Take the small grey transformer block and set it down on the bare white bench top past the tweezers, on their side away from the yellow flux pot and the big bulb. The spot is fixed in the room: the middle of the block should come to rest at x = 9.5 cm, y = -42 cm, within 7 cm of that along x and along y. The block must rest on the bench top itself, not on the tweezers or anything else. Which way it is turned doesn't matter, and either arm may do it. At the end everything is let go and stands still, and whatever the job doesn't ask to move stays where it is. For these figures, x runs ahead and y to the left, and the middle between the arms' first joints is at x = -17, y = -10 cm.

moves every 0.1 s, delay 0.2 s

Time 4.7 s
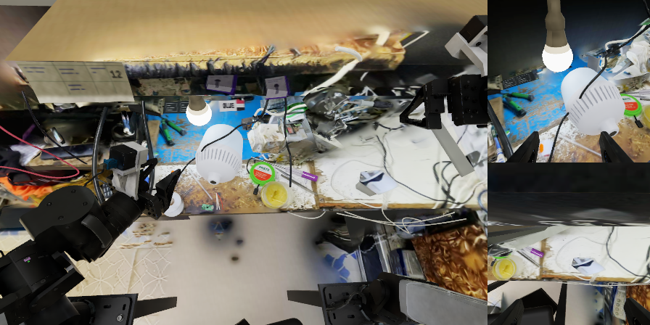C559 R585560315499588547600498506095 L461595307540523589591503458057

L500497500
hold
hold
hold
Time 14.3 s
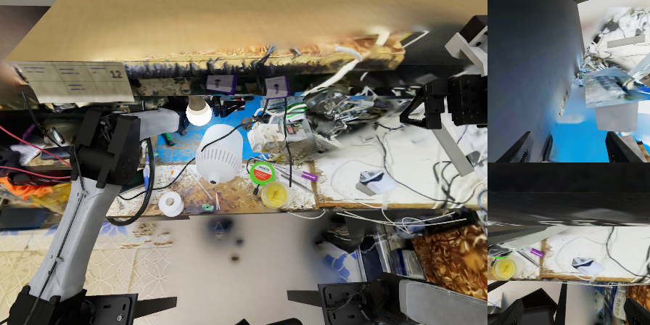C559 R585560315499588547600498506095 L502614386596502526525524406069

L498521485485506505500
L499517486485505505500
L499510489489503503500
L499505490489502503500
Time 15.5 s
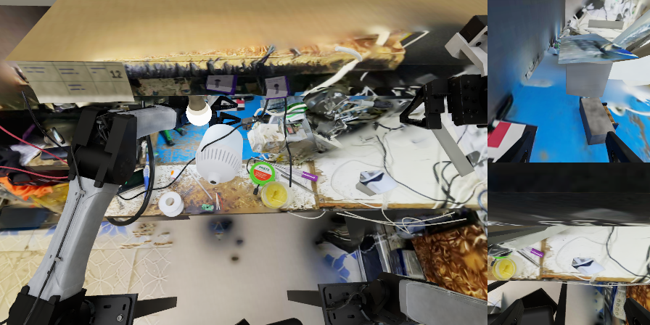C559 R585560315499588547600498506095 L501628379597519516517499401069

L501482498
L501482498
L501482499
L501482499
L501482499
L501482499
L501482499
L501481499
L501483499
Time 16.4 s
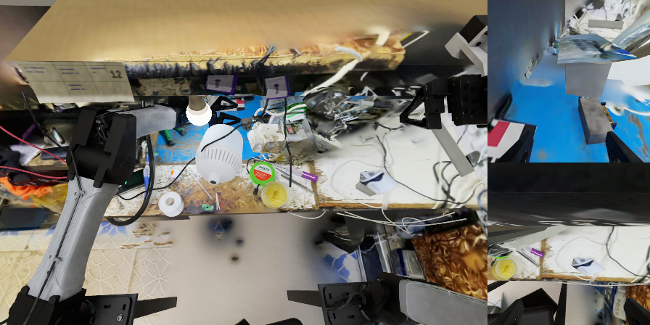C559 R585560315499588547600498506095 L501627379597519516517499401069

L501488500
L501496499
hold
hold
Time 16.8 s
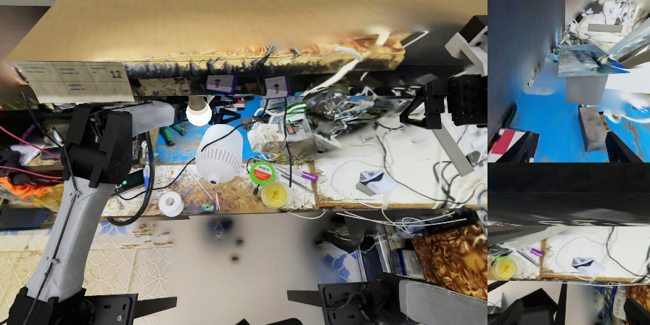C559 R585560315499588547600498506095 L501623379597518517517501401069

hold
hold
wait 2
L500498500
L500497500
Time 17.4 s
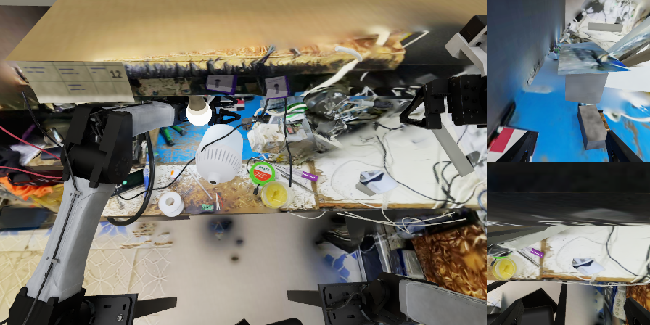C559 R585560315499588547600498506095 L500624379597519517517500401069

L500497500
L501498500
hold
hold
hold
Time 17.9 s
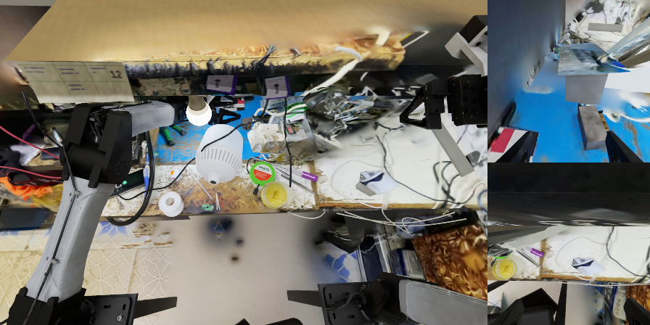C559 R585560315499588547600498506095 L500623379597519517517500401071

L501501499500501501509
L502501498500501501508
L504502496500502502505
L505502495500503503500
L505502495501503503500
L507500496501503503500
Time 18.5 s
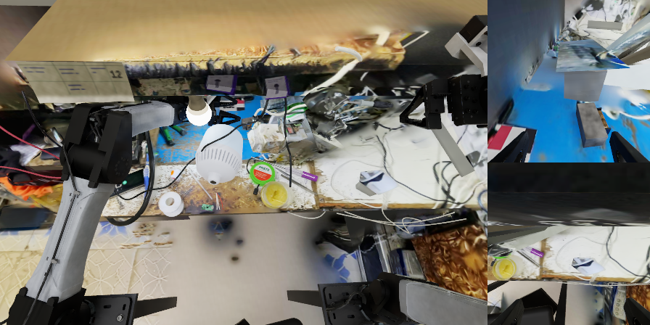C559 R585560315499588547600498506095 L500625378596521515516499401077

L509500495501504503500
L510500495501504503500
L510503495501504503500
L510508494500504504500
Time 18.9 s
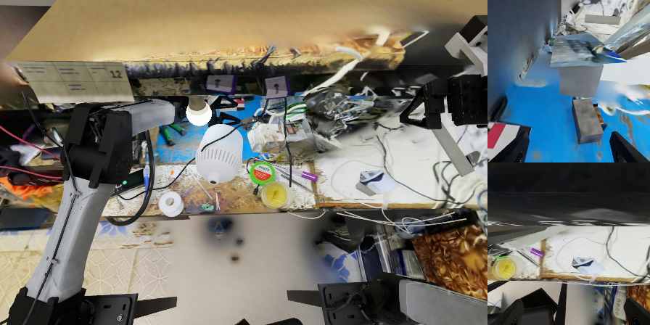C559 R585560315499588547600498506095 L501625377596524513514500401077

L509510495500504504500
L509513495499504504500
L509518494498503504500
L508524494496503504500
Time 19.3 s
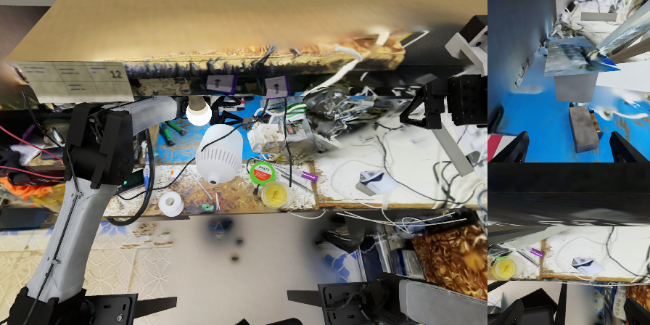C559 R585560315499588547600498506095 L503622376596526511511504401077

L508530494495503504500
L509531495495503503500
L508533494495503503500
L508534494494502503500
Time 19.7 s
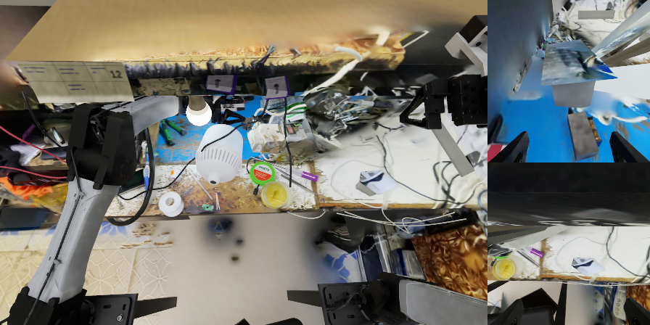C559 R585560315499588547600498506095 L505621376595528510508505400077

L508533494495502502500
L508531495495501502500
L508530496496501501500
L507528497496501501500
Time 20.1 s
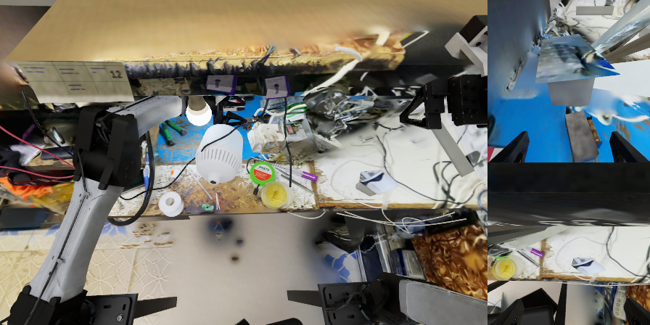C559 R585560315499588547600498506095 L507624375595530508507504400077

L506527497496501501500
L505525498496501501500
L504524497496501501500
L504524497496501501500
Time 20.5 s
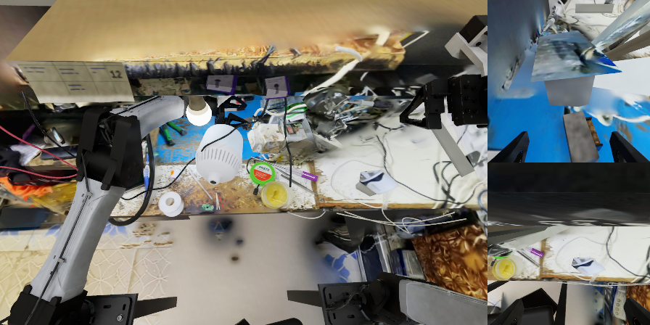C559 R585560315499588547600498506095 L508625375595530508507504400077

L503526496496501501500
L503526496496501501500
L504525496496501501500
L504526496496501501500
L503525496496501501500
L503525496496501501500
L504525496496501501500
L503525496496501501500
L503525496496501500500
L503525496496501500500
L504525496496501501500
L503526495495501501500
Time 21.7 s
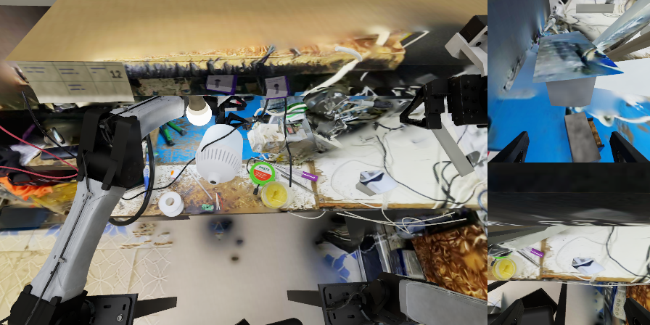C559 R585560315499588547600498506095 L508625375595530508507505400077

L503526495495501501500
L503526495495501501500
L503526495495501501500
L503526495495501501500
L503523496496501500500
L503514497
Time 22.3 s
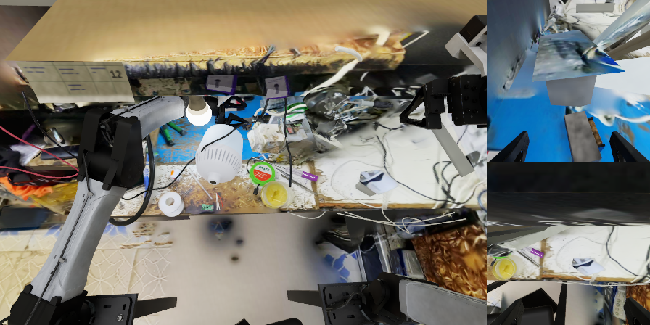C559 R585560315499588547600498506095 L508629375595531507507502400077

L502502499
L501495501
L501495501
L501495501
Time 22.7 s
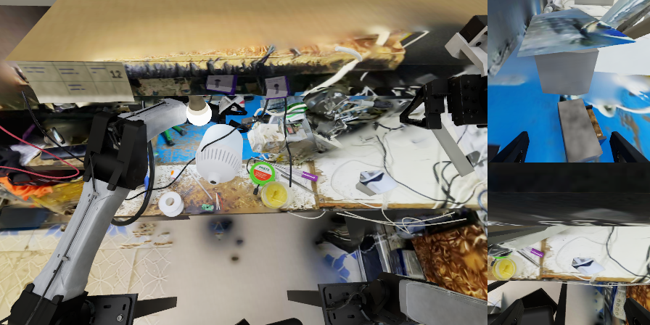C559 R585560315499588547600498506095 L508633374595532506507500400077

L502495501
L503495501501502499500
L504495500501503499500
L504496500500504499500
L503501496499504500500
L501504494498503500500
L500504493497503500460
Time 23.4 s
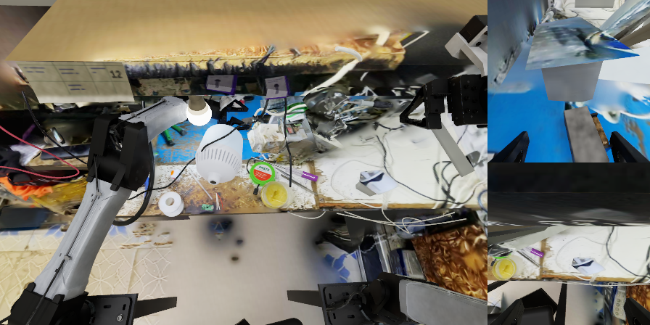C559 R585560315499588547600498506095 L509631376595532506505503400077

L500502495498502499460
L500502496499502499460
L500501497499502499461
L500501497499502499466
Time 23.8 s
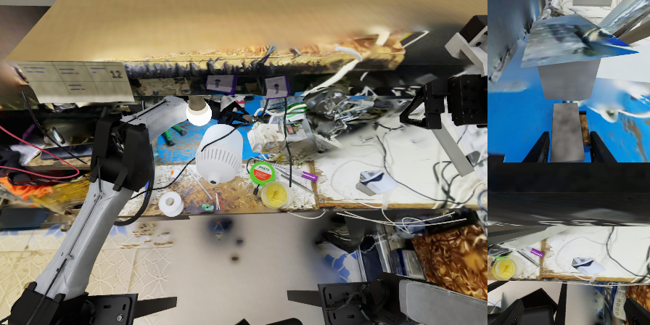C559 R585560315499588547600498506095 L509631375595532505505501400035

L500501497499502499466
L500501497499501499466
L500501497
L500501497
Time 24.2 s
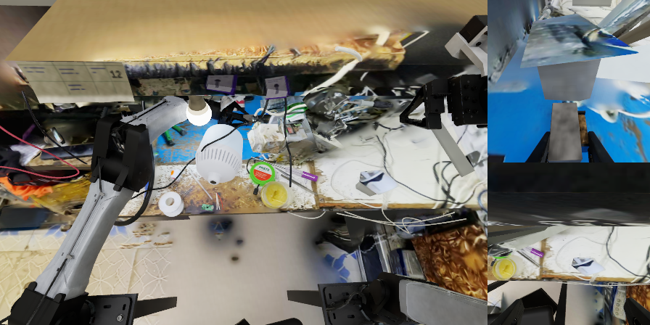C559 R585560315499588547600498506095 L509631375595532504504501400035

L500501497
L500501497
L500501497
L500501497
L500501497
L500501497
L500501497
L500501497
L500501497
L500501497
L500501497
L499501497
L499501497
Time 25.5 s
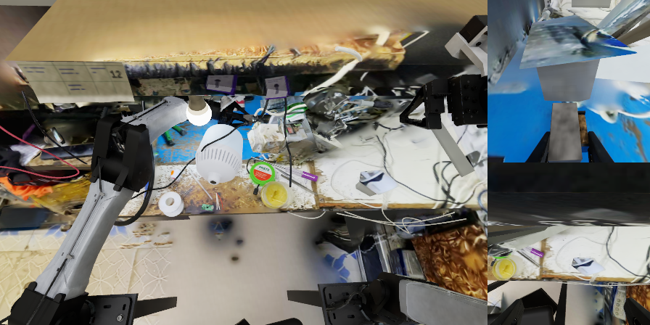C559 R585560315499588547600498506095 L510631375595531504504502400034

L499502498
L499502498
L499501498
L498500499
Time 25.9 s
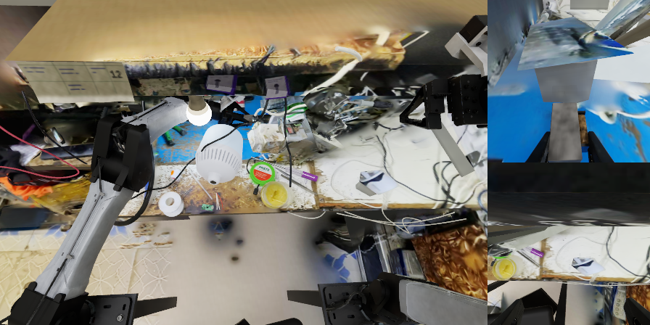C559 R585560315499588547600498506095 L510631375595530503503502400034

L497498499
L495493500499498500490
L492489502500497499490
L489484505501496497490
L486478510503494495490
L486474514505493493490
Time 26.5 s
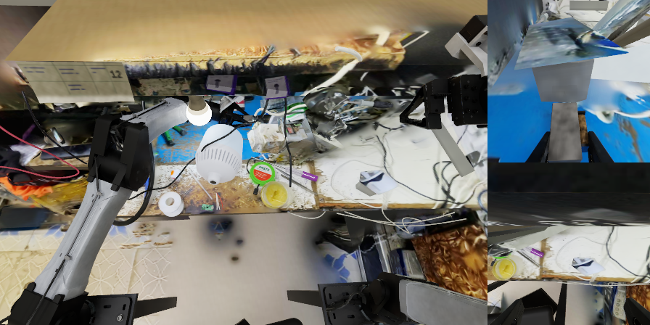C559 R585560315499588547600498506095 L509631373596528504504501400034

L483470519507492492490
L482467523508492491490
L482464526510491491490
L483463525510491492490
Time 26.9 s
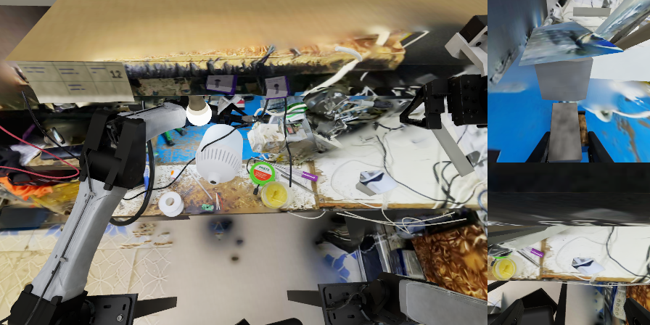C559 R585560315499588547600498506095 L507631375597523509509502400034

L486462524511491492490
L489461521511493493490
L491461519511493494490
L492462517510495495490
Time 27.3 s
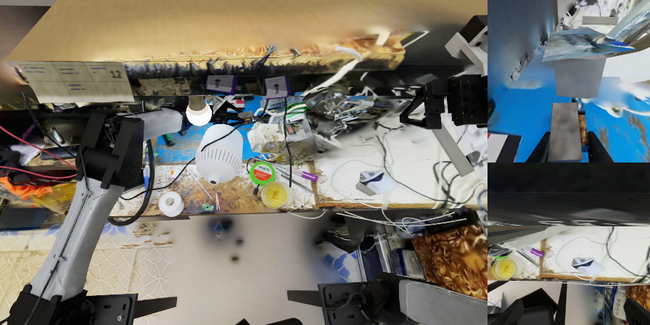C559 R585560315499588547600498506095 L505630378597518514514502401034

L493463515510496496490
L494463514510497497490
L494465514510497497490
L494465513510497498490
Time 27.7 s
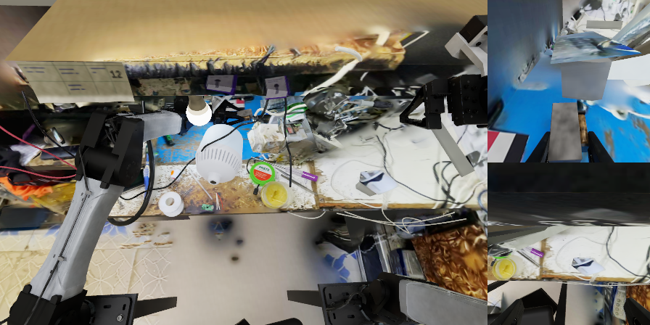C559 R585560315499588547600498506095 L504630378597516516516502401034

L493465513510497498490
L493465513510497498490
L494465513510497497490
L494465513510497497490
L494465513510497498490
L493466512510498498490
L494466512510498498490
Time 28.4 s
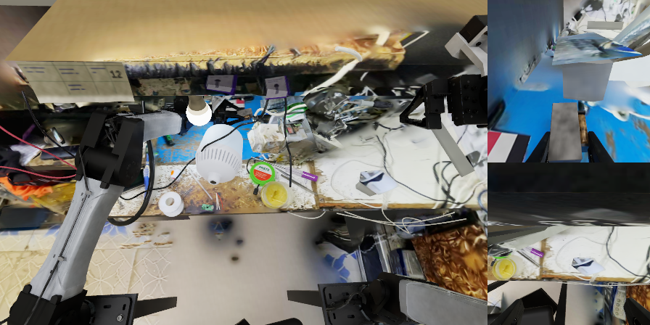C559 R585560315499588547600498506095 L504629379597516517516503401034

L494466512509498498490
L494466512509498498490
L493466512509498498490
L494466512510498498490
L494465512510498498490
L494465512510498498490
L494465512510498498490
L494465512510498498490
L494465512510498498490
L494466512510498498490
L496467510509498498490
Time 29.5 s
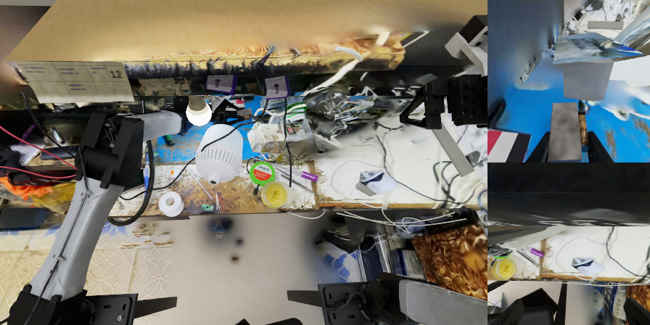C559 R585560315499588547600498506095 L504629379597516517517502401034

L499472508508499498490
L502479505507500498490
L503485503505500499490
L502487502504500499490
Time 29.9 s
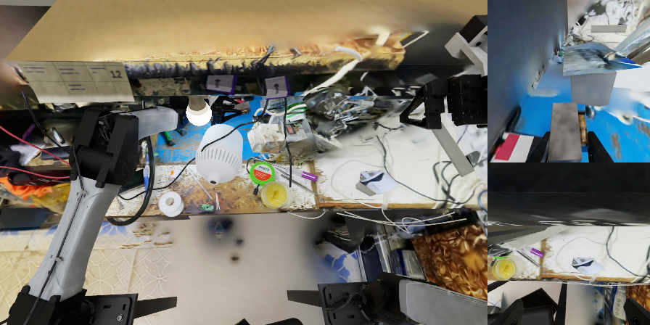C559 R585560315499588547600498506095 L502624381597514519518507402034

L502488502504500499490
L502488502504500499490
L502486503505499498490
L501484503507499497490
L500480502510496495490
L499478501512494493490
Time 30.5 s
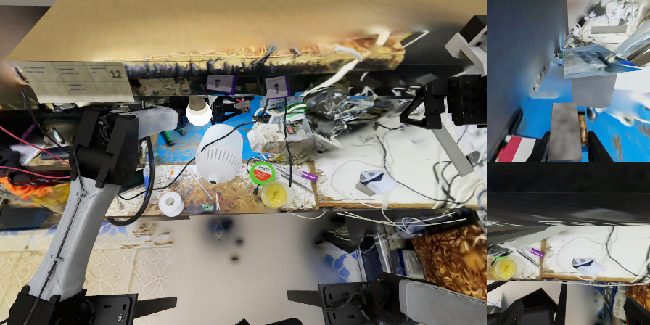C559 R585560315499588547600498506095 L502623382597513520519509402034

L498475501512490492490
L498469504513486490490
L496468507509482490490
L494468510505479490490
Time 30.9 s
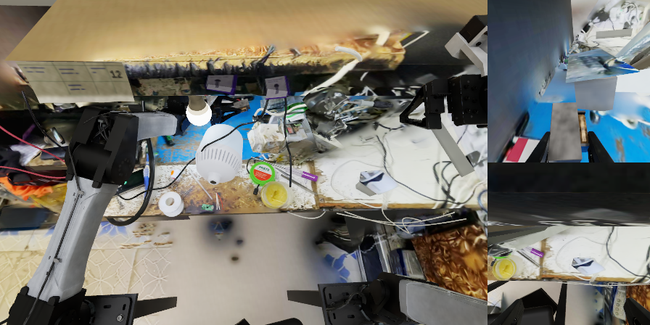C559 R585560315499588547600498506095 L500621382595506530529515405034

L490474513501478491490
L490481514497477492490
L488489513494477494490
L486495512492477495490
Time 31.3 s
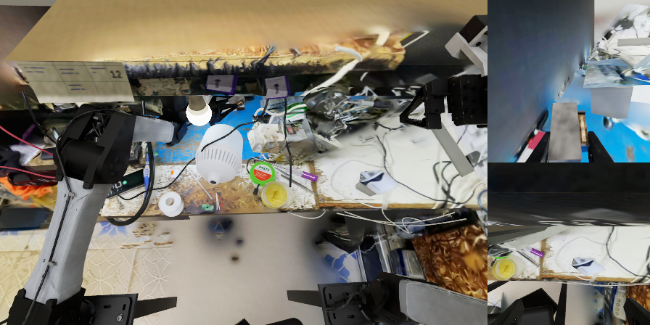C559 R585560315499588547600498506095 L496618384589502546545512412034

L483499509492477496490
L480500507493477497490
L477499502495477498490
L474498499496477500490
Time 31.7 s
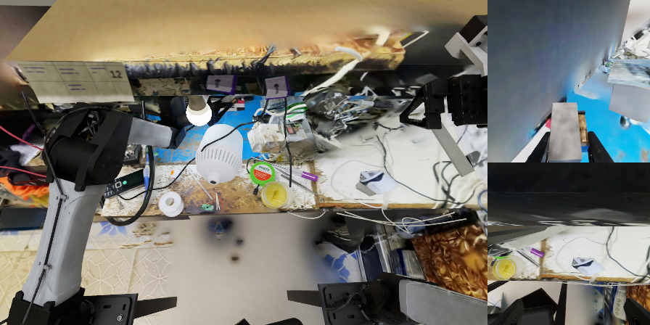C559 R585560315499588547600498506095 L488623386575509565565501424034

L473489497499479500490
L473481496502480500490
L473471498503481499490
L472466500504482498490
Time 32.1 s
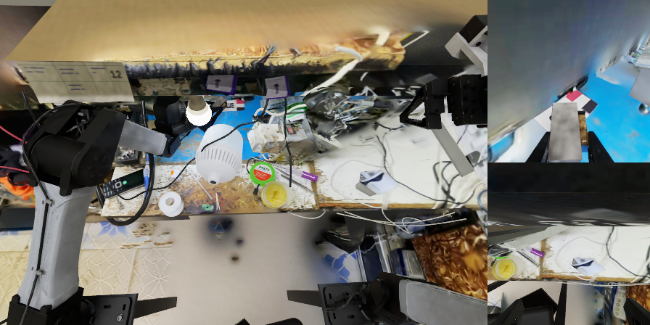C559 R585560315499588547600498506095 L480625384562517577578499437034

L470465503503481496490
L468469503501480494490
L465479500498478493490
L462488498496476492490
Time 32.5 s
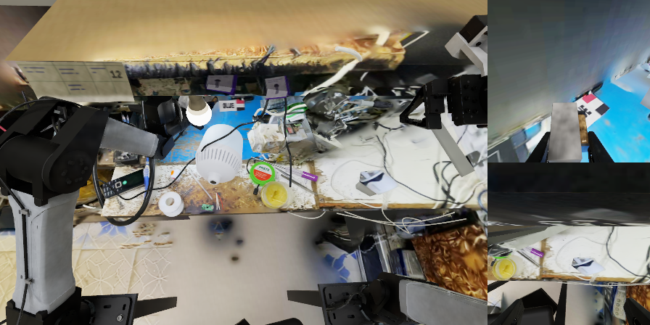C559 R585560315499588547600498506095 L472616383550516585586499449034

L460492491495475492490
L460492484496476492490
L466486474499482494490
L473479469502489497490
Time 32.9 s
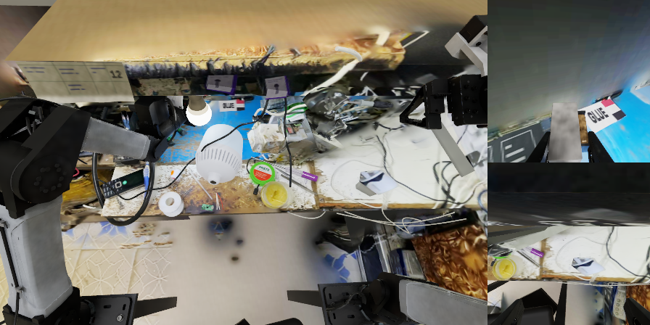C559 R585560315499588547600498506095 L462615379532520592595492468034

L482478477504493498490
L489481475506497500490
L492487470506500501490
L494493473504501501490
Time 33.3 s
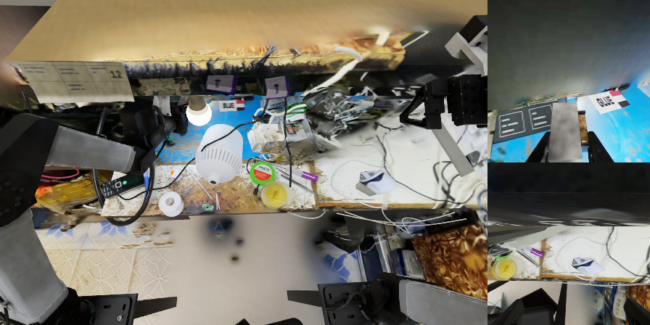C559 R585560315499588547600498506095 L456611370526521594597491475034

L497494471504501502490
L499490469505501501490
L500491472505501501490
L502491470505501501490
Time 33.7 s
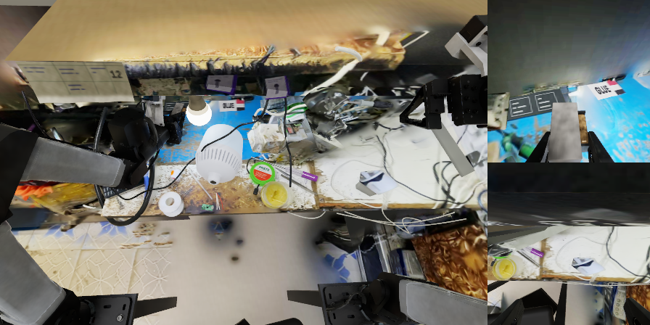C559 R585560315499588547600498506095 L453613359526524593597493475034

L505491467505502502490
L507493466505503502490
L506490464505502503490
L503487464505500503490
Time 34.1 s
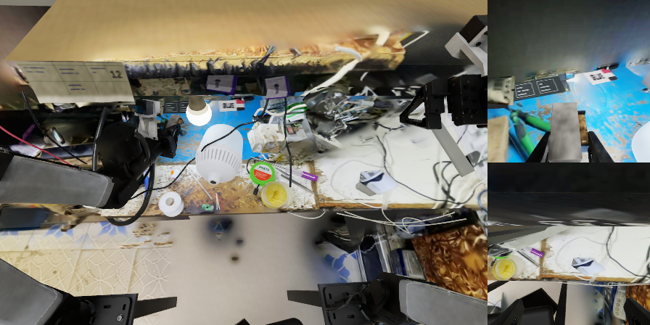C559 R585560315499588547600498506095 L453613347528526592596494472034

L501487463504499504490
L501484463504498503490
L500485463503497503490
L500489462501497504490
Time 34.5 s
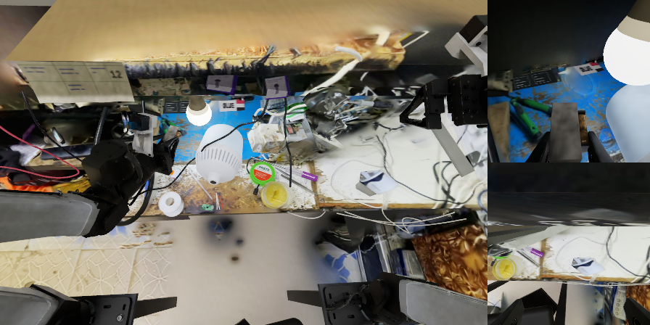C559 R585560315499588547600498506095 L454607334530523593595498470034

L508484459502500503490
L516478456503502502490
L523482460502504502490
L525489467500505502490
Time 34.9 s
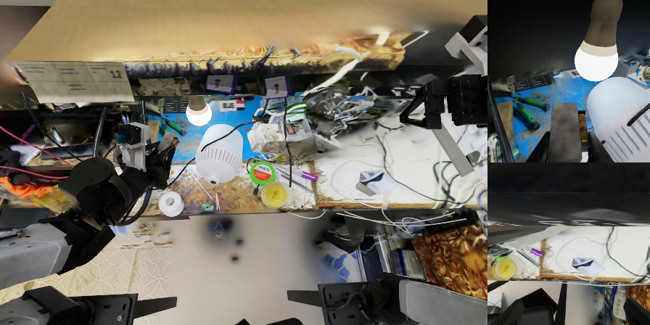C559 R585560315499588547600498506095 L459597320534516592594500465034

L523500474498504503490
L526508478496505504490
L531506479496507503490
L534502481497508502490
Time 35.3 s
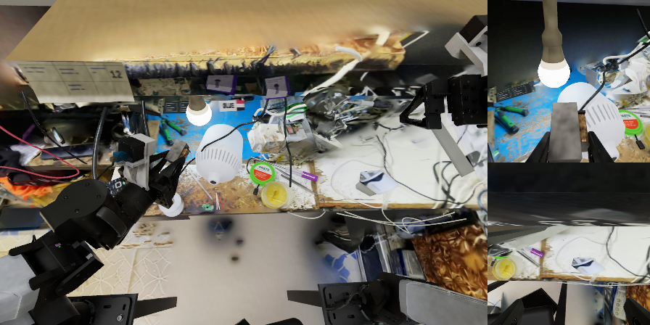C559 R585560315499588547600498506095 L468593311543516589590502456034

L524497490499504500490
L527497492499504499490
L531501493497505501490
L540505489496508502490
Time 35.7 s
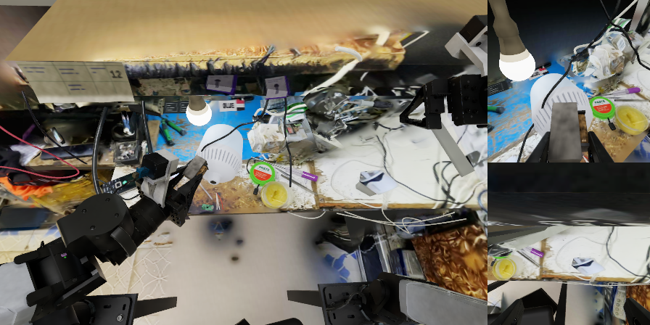C559 R585560315499588547600498506095 L477595304551520584585503447034

L531502492497506501490
L531505493497504501490
L534509492497504502490
L542513489496506503490
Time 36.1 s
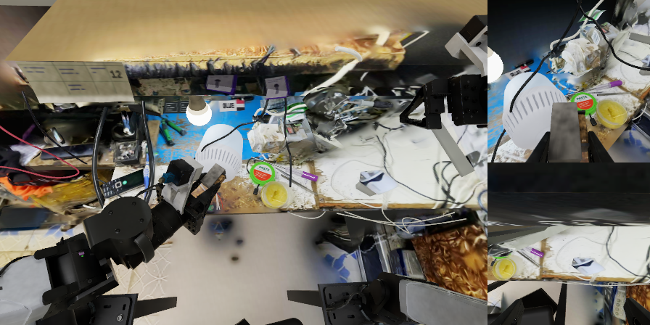C559 R585560315499588547600498506095 L487597300558525578579504439034

L531509493497504502490
L530508494498502501490
L533509493498502502490
L541514489498503503490
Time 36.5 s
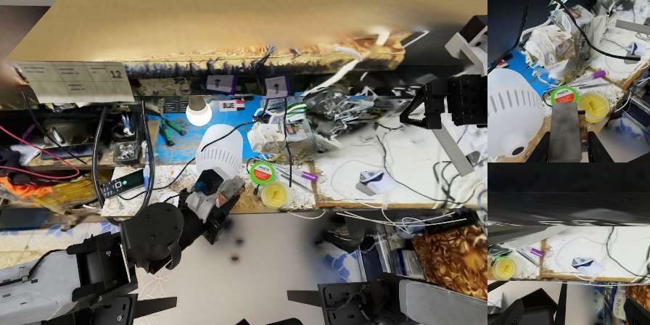C559 R585560315499588547600498506095 L497601296562531572574506433034

L531511493
L529511494499499502490
L532511495500498501490
L541512492500499502490
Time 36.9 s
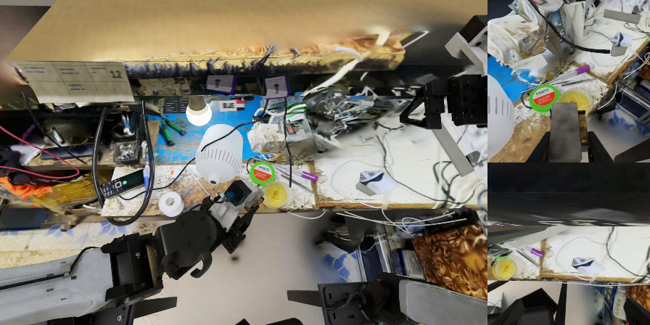C559 R585560315499588547600498506095 L509606292565537566569507428034

L530511494
L529510496501496501490
L531511498502494501490
L541515496502493502490
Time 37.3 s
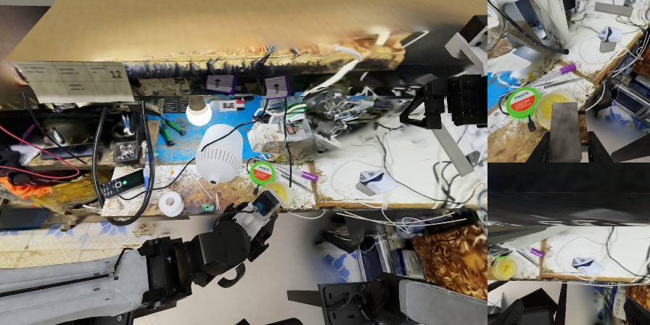C559 R585560315499588547600498506095 L518609289566539564567509426034

L530514496502494502490
L528515502502491502490
L528516509503487502490
L537518512504485502490
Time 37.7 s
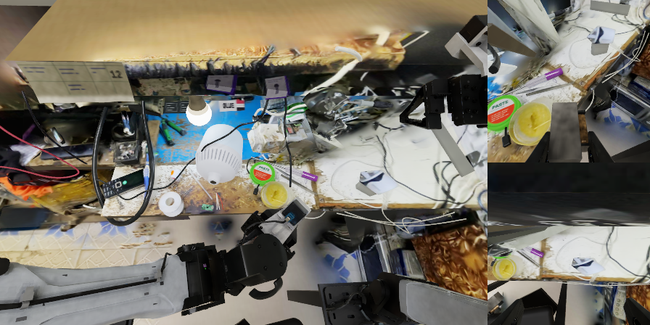C559 R585560315499588547600498506095 L531612287563539567569511428034

L536519516504483502490
L532518521505480502490
L523516523505480502490
L520513528505479501490
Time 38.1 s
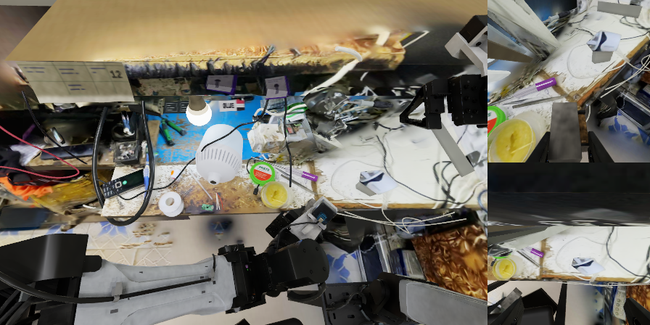C559 R585560315499588547600498506095 L546614292555537575577514437034

L518513530504480500490
L516513530504481500490
L516516531503483499490
L515519534502483499490
